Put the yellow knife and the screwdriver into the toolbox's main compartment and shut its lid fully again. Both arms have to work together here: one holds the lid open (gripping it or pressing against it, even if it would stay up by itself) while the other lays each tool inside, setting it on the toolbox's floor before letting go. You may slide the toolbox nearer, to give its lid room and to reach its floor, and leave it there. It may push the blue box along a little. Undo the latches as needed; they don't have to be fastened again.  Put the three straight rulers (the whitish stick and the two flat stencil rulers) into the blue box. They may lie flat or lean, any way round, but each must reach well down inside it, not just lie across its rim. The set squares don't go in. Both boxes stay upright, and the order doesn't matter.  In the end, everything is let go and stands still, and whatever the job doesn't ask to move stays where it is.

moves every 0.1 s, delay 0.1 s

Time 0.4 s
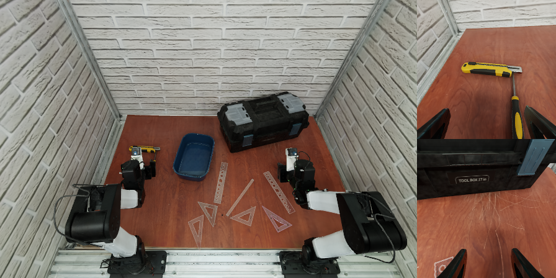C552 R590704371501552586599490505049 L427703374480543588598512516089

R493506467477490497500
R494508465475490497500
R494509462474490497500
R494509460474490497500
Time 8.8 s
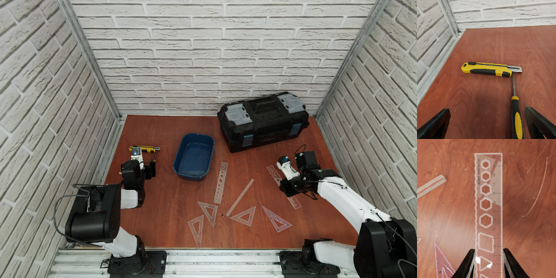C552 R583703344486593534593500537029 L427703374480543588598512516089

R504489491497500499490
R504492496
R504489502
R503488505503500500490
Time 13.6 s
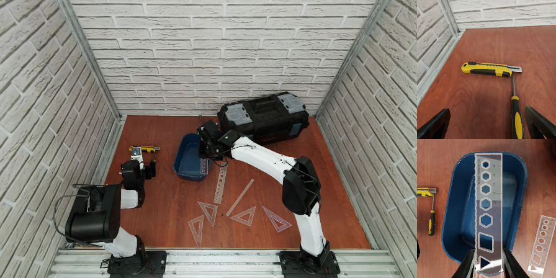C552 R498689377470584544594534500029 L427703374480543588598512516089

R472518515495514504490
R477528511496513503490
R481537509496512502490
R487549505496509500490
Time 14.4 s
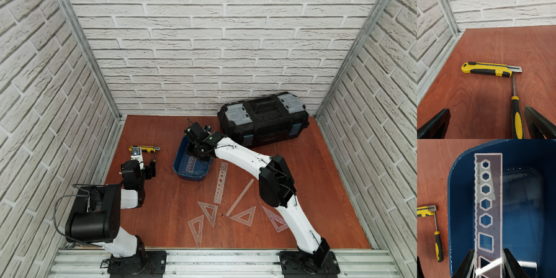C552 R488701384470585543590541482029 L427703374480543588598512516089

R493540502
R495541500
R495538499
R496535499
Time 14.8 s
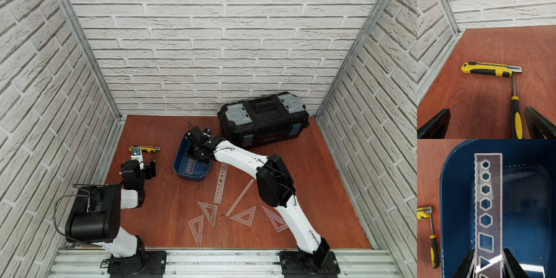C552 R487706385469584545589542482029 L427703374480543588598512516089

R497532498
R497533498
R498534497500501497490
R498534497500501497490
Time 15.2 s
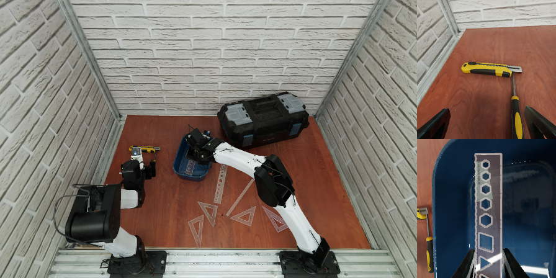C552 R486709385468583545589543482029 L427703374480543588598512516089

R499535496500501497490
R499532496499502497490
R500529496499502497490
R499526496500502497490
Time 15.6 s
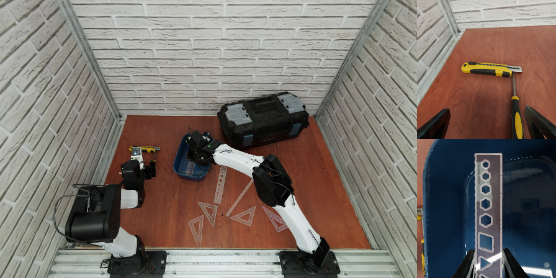C552 R486712385469584545589543482029 L427703374480543588598512516089

R499523496500501497490
R499523496500501497490
R500523496500501497490
R500522496499501497490
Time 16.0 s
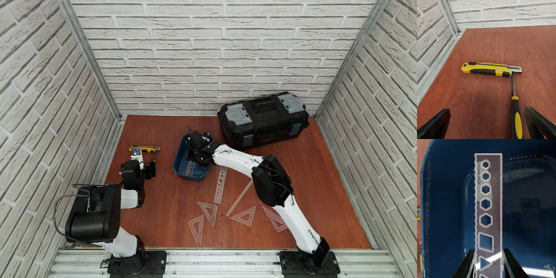C552 R486713385469583546589543482029 L427703374480543588598512516089

R500516496
R500506499
hold
hold
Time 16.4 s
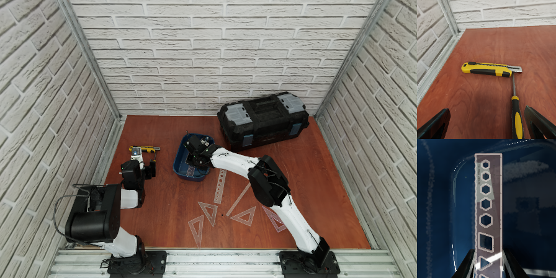C552 R486719384471584545590540481029 L427703374480543588598512516089

hold
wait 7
R500499500500500500520 L500500500500500500460
R500499500500500500520 L500500500500500500460
R500499500500500500518 L500500500500500500478
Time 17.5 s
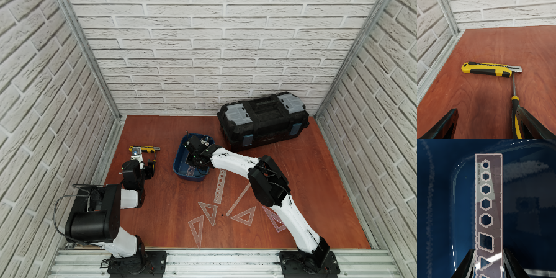C552 R486718385471584546589541482039 L427703374480543588598512516060

R503501499
R503501498
R503501498
R503501499
R503489498
R503478498
R503463498 L503497499499500500500
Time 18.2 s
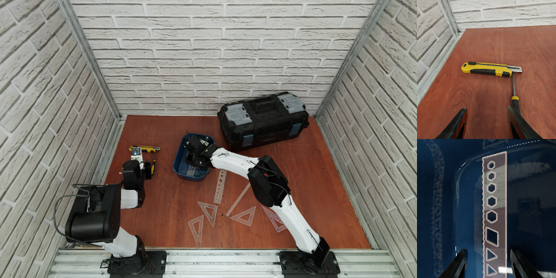C552 R486718384471584545589541482048 L427703374480543588598512516049

R501449500501500501500 L507493499498500500500
R497434504503500504500 L509490498496501500500
R495440506505500506500 L507488500
R497428506506500506500 L517476499494500499500
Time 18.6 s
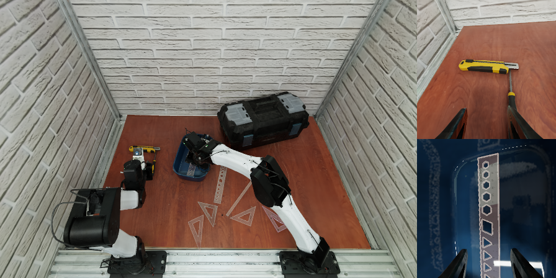C552 R487712383475587542591536480048 L429702373481546587598513514049

R501420503506499505500 L529467497489500499500
R510425502507498503500 L539463494486501499500
R519433499508496502500 L536470490483500500500
R528446497508495500500 L531488482478499501500
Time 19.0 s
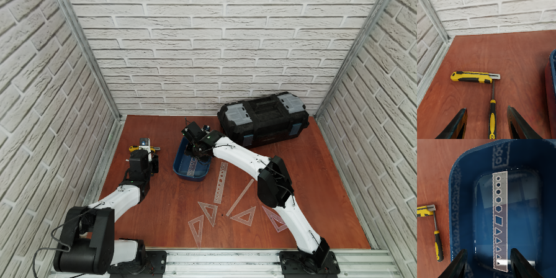C552 R488697382473586544591538482048 L440689375486549586599513508049

R522463499507495500500 L517504480479497501500
R525473502508495499500 L519504480480498502500
R527476503508494499500 L524500481481499502500
R532473501510493498500 L535493484482501502500
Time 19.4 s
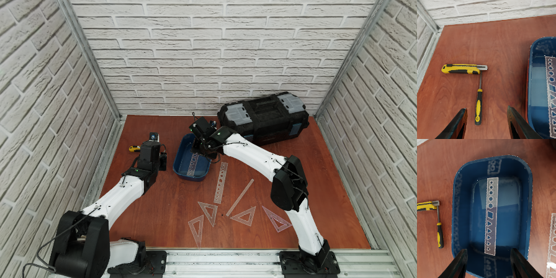C552 R497690379474586544593535486048 L450686372488563577599515504049

R520466507511494502500 L525495488486500501500
R520462509513494503500 L522502486485500502500
R524464511514493503500 L525507483483501503500
R533469508513492501500 L535505484482502504500
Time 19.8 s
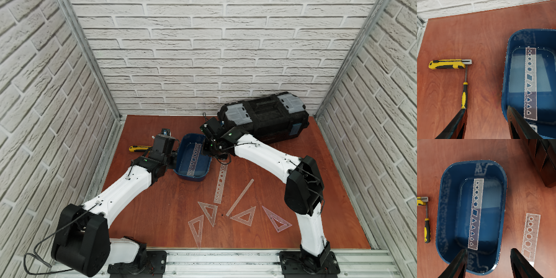C552 R507687377476586545595530492048 L461684370491572569599515497049

R525471510511494502500 L527502487486502503500
R523470514512493502500 L524501487486501503500
R524472515512492502500 L525503485485501503500
R532477513511492501500 L535502486483503503500
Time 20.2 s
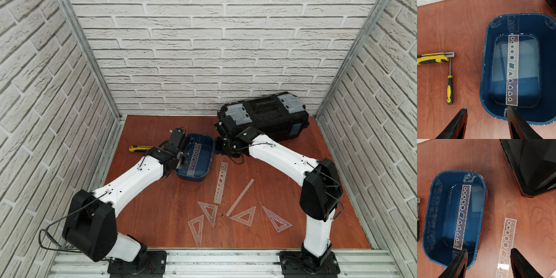C552 R519684377478585548596527497048 L472684368493581559598516490049

R523477513510493502500 L528502486487502503500
R523476517511493503500 L526504484485502503500
R523477518512493503500 L527506482484502503500
R530481518511492502500 L537505483482503502500
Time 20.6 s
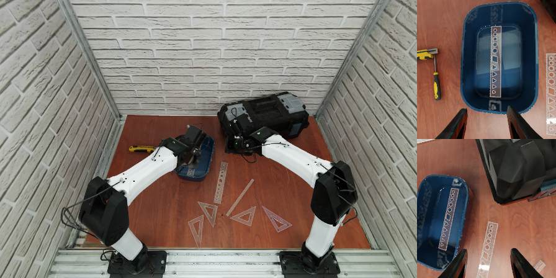C552 R530683379479584550597523501048 L483684366494587549597516483049

R522479517511494503500 L527505484485503502500
R522478520512494503500 L524510482484501502500
R523479520512493502500 L524515481483500502500
R529480521512492501500 L533517482482501501500
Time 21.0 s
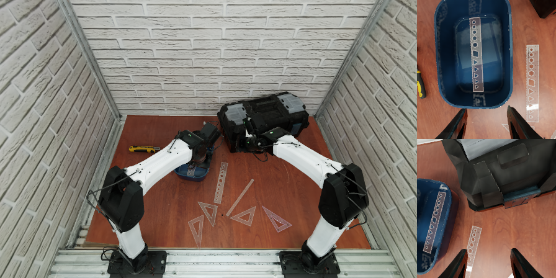C552 R541684382480583552598521504048 L495686364496592539596514477049

R522479519511494502500 L525515483485501501500
R523479519512493502500 L521519482485499501500
R524479519512493501500 L520522483485497500500
R530480520513492501500 L527528484484497500500
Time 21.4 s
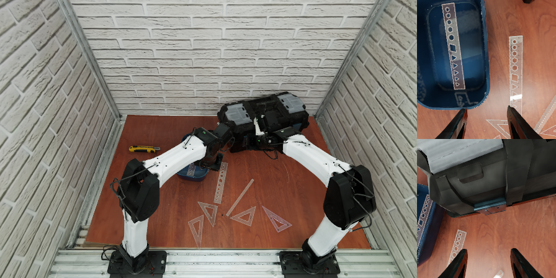C552 R552684385481582553598519507048 L504691362498596527596509474049

R523479519512494501500 L520524485487497500500
R523479520512493501500 L519525484487497500500
R524479520513492501500 L519525485486496499500
R529480522513492500500 L525530487485495498500
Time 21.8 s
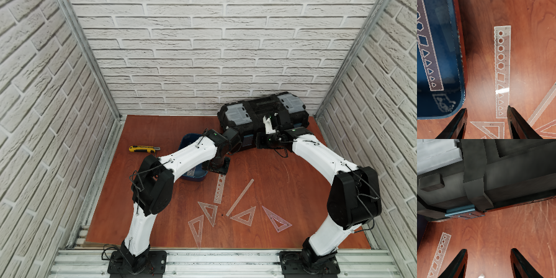C552 R563685388481581555598516510048 L512699360500599516597504475049

R524480519512493500500 L519526487487496499500
R524479520513493500500 L508516486490497501500
R525481521513492500500 L501504488494498502500
R531482522513491499500 L499498492496498502500
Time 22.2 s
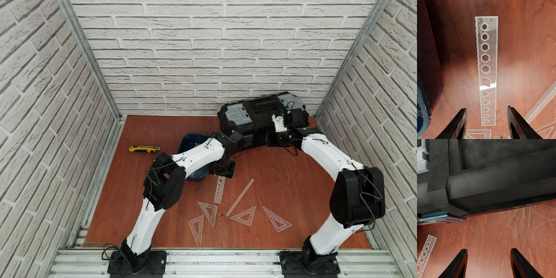C552 R574685391481580557598514512048 L518707358502600507597500477049

R525484519512493499500 L498498492497499502500
R524486520511493499500 L498499492497499502500
R525488522511492498500 L497500492497500503500
R532489525511491498500 L497500494497500502500
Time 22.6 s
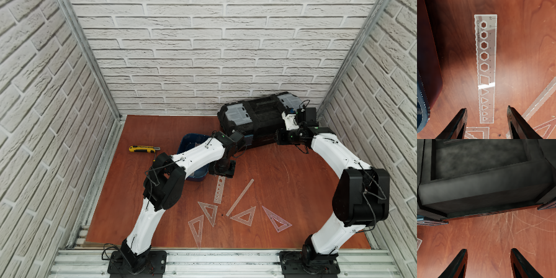C552 R584683394482578560598511515048 L518706358502600506598499478049

R526489523511493499500 L498501497
R526485525512493498500 L498503499
R527481527513492498500 L499503500
R530481529514491497500 L499502501
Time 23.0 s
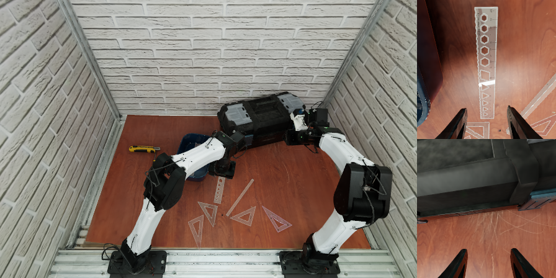C552 R595686396482577561598509518048 L518706356501600504598500478049

R527482527513493498500
R524483524512493498500
R517482523512493498500
R516482523512493498500
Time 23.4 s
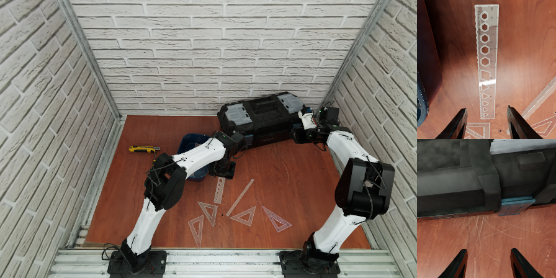C552 R605686399482576563598506520048 L518706356500600504598501478049

R515483521511494498500
R514483520510494499500
R511483520510495499500
R509483518510495499500
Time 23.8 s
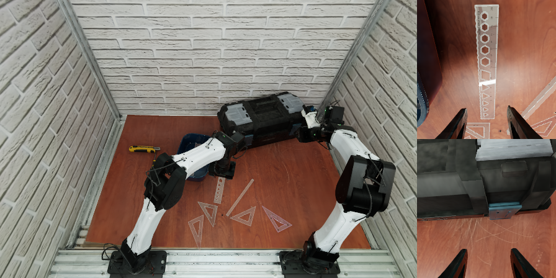C552 R609686402482574564597504523048 L518706356500600504598501478049

R509485517509495499500
R510485517509495499500
R510485517509496499500
R507485515509496500500
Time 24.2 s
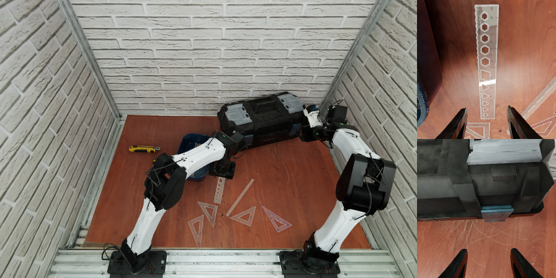C552 R612686403482573565597503524048 L518706356500600504598501478049

R504485514508496500500
R502485515508496500500
R501485515508496500500
R501485514508497500500
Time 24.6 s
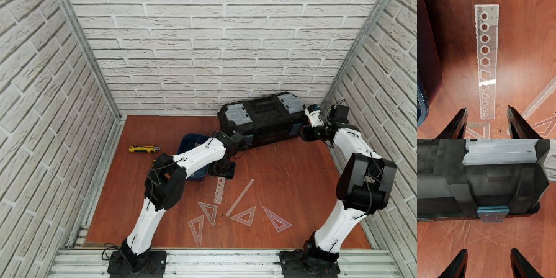C552 R613685403481573566597503525048 L518706356500600504598501478049

R501485513508497500500
R502487512507497500500
R502490509505498500500
R501495505503499500500
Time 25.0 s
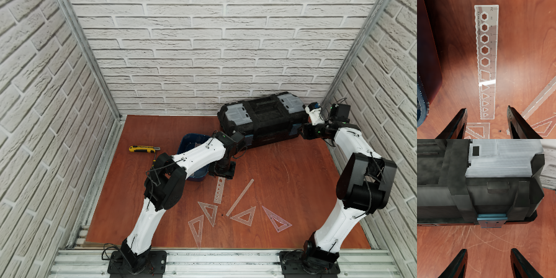C552 R613683406480570569596502527048 L518706356500600504598500478049

R500499502
hold
hold
R500502499
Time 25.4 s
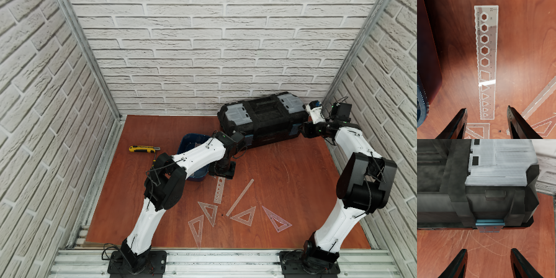C552 R613681407479568570596501528048 L518706356500600504598500478049

R500502499
R500502499
R500502499
R500502499
hold
R500502499
L500509501
L500518502
L499527502
L497534499
L497535499
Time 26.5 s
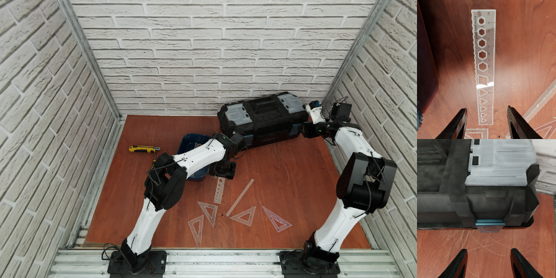C552 R613681407479568570596501528048 L519709357502600505598499478049

L497530500
L498525501
L497522500
L496521499
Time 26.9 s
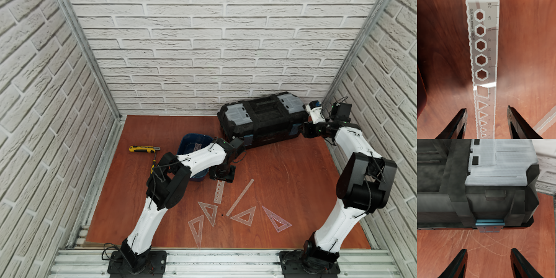C552 R613681407479568570596501528048 L519716357502600505598499478049

L495521498
L495521498
L494520498
L494519497
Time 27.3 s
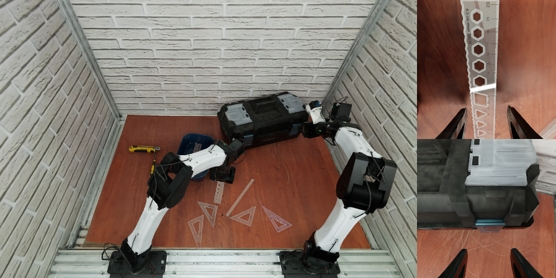C552 R613681407479568570596501528048 L520719358502600506598499478049

L494516497498500502500
L494514497498500502500
L493512496498500503500
L493512496498500503500
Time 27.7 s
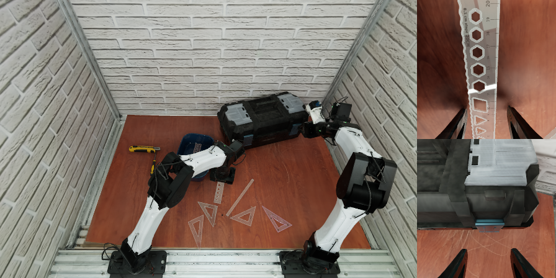C552 R613681407479568570596501528048 L520721358503600506598499478049

L493512496498500503500
L493512496498500503500
L493510496498500503500
L495507497
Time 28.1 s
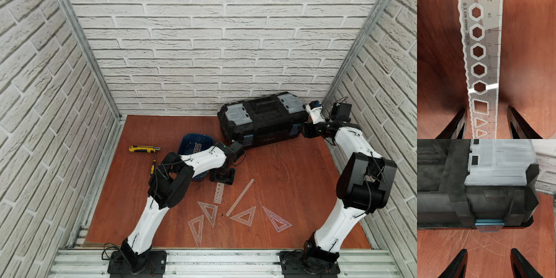C552 R613681407479568570596501528048 L519722358502600506598499478049

L495507497
L495507497
L495507497
L495507497
L494507497
L495507498
L495507497
L495507497
L495507497
L495505499498500502460
L496502501498500502460
L498502501498500501471
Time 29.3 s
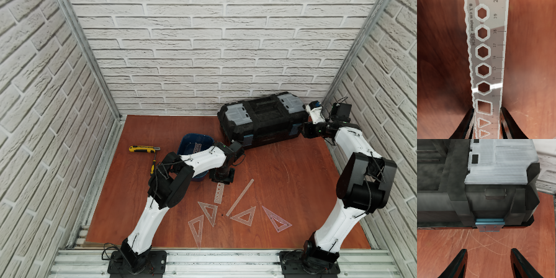C552 R613682407479569570596501528048 L519722358501600506598500478030

L499502500498500501472
L498502499498500501472
L498502499
L498493499
L498484499
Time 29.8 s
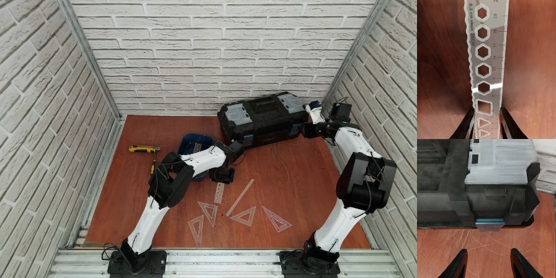C552 R613682407479569570596501528048 L519722358501600506598500478030

L499466499
L500449499
L501434498
L498426495
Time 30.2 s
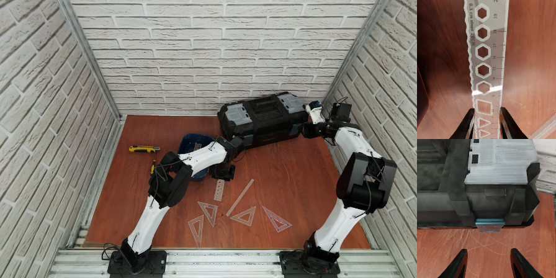C552 R613682407479569570596501528048 L519714359500600504598501478030

L496442492
L494460490
L493477489
L495481492
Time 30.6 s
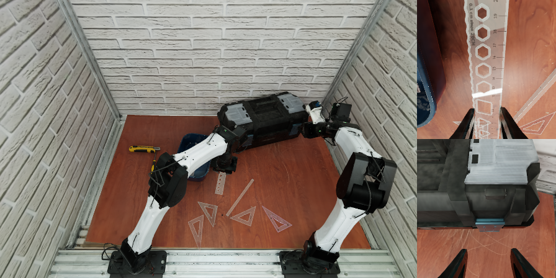C552 R613682407479569570596501528048 L519703359500600503598501478030

L499481495
L500480496502500498490
L501481498503500498490
L501483500503500497490
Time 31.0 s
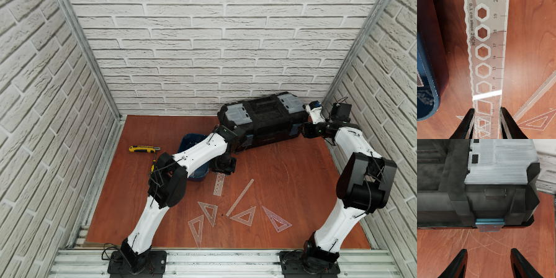C552 R613682407479569570596501528048 L518702358498600502598502478030

L502489501502500498490
L502496501
L502502501
L501504501
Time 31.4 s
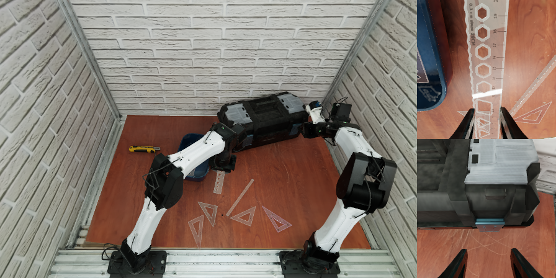C552 R613682407479569570596501528048 L518697358501600504598500478030

L501504500
L501504500
L501504500
L501504500
L501504500
L501504500
L501504500
L500505500
L500505500
L500504499
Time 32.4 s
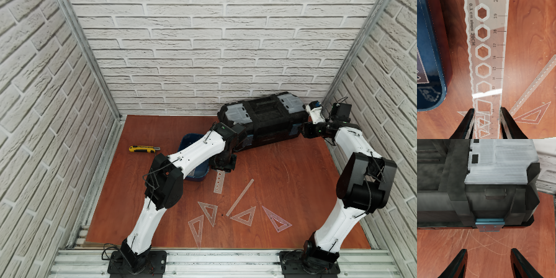C552 R613682407479569570596501528048 L518697358501600504598500478030

L500503500
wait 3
L492500507
L484499514
L474498523
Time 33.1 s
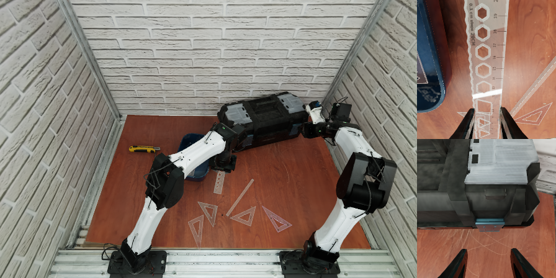C552 R613682407479569570596501528048 L518698358500600504598501478030

L465498530501499500490
L462497533
L463496532
L465495531
